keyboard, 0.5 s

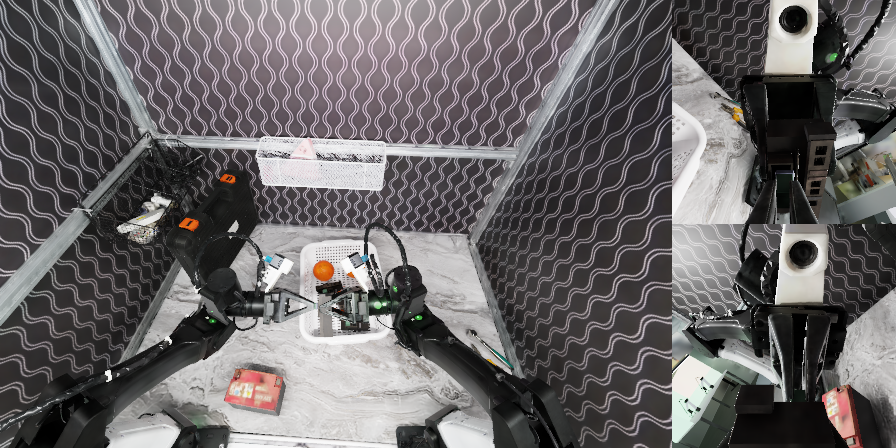R -15 583 294, -100 -1 -9, -6 78 62, 42. L -55 590 299, 100 2 -2, 0 -79 -61, 10. Camera 884, 1 73 68, 100 -1 0

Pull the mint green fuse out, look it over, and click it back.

R> s5 q1 x42 L> a2 f2 w10 k1 q2 x10
